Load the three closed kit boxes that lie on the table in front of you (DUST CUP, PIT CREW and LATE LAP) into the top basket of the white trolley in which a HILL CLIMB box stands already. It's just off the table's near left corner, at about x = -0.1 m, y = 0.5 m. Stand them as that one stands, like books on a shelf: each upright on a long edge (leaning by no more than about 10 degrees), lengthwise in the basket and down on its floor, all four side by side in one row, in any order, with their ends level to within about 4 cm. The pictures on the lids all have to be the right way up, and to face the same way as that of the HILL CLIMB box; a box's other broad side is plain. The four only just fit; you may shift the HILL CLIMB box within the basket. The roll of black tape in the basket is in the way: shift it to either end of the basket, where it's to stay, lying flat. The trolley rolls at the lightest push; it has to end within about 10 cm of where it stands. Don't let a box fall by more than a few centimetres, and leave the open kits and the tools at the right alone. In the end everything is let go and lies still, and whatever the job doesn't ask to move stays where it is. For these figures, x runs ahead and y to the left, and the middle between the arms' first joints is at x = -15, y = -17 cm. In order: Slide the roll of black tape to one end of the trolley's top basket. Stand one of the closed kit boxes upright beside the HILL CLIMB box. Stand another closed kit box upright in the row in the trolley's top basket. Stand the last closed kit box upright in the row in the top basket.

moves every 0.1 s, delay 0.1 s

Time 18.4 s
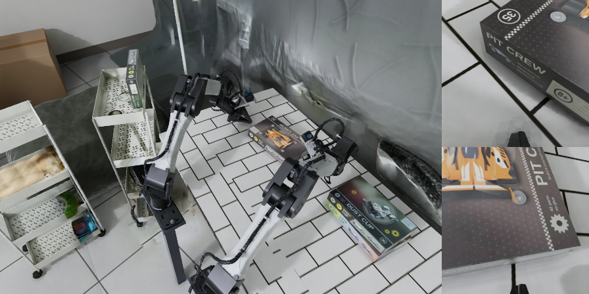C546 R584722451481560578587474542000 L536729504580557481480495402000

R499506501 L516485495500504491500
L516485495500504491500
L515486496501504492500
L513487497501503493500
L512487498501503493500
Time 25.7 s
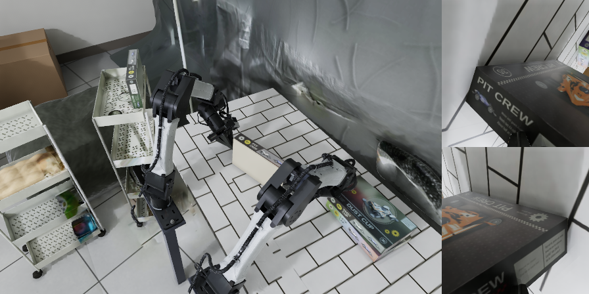C546 R557716410444563553536577447000 L515716452557563447569428490000

R505494485 L483498498496501504500
R501491488 L486497496497501504500
R498492489497498501500 L487497493497501505500
R497492489497498502500 L488498493497500505500
R497492489497499502500 L488498494497500505500
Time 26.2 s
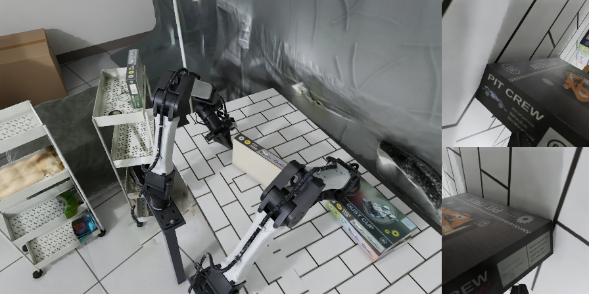C546 R559717409444563554536577447000 L514717453557562446568428490000

R498492489497499502500 L488498494497500505500
R498493489497499501500 L488498494497500505500
R498493489497499502500 L488498494497500505500
R498493490497499502500 L488498494497500505500
R498492490497499502500 L489498494497500505500
R498493490497499502500 L491499495498501504500
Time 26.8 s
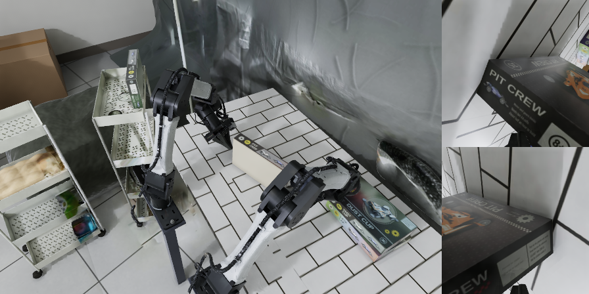C546 R559717409444563554536577448000 L512716453557561445570429492000

R498493489497499502500 L494499496499501503500
R498493489497499502500 L496499497
R498493490497499502500 L497499498
R497493490496499502500 L497500499
R497492490497499502500 L497500499
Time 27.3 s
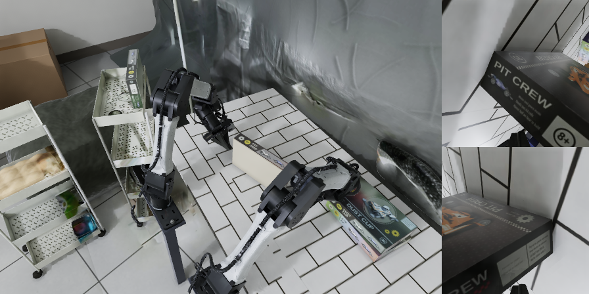C546 R559717409444563554536577448000 L511716452555562444571430493000

R497492490497499502500 L497500499
R497493490496499502500 L497499499
R497493490497499502500 L497499499
R497493490497499502500 L497499499
R498493490496499502500 L497500499
R497493490497499502500 L497500499
R498492490497499502500 L498499499
R497493490496499502500 L498499499
R498493490497499502500 L498499499
R499487488497499502500 L497494500
R500482487497499502500 L495489502
R506471480498499500500 L491476502503503499514
R511463474500499497500 L487464502506505498506
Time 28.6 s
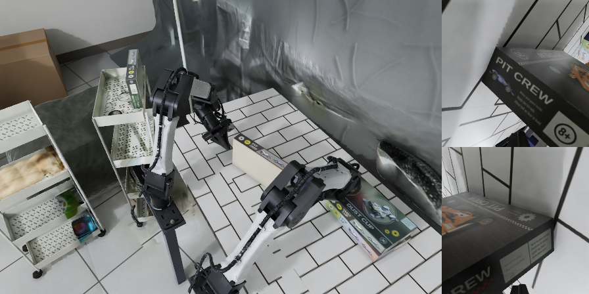C546 R559716409444563554536577448000 L510715452555562443572430493002

R525461460507501489500 L484456494515515493507
R536461450513501481500 L482450485523524488500
R550461441519502470500 L483452479533533482520
R558463440522501462500 L485457477539539478515
R565467445522499456500 L490464479543544477520
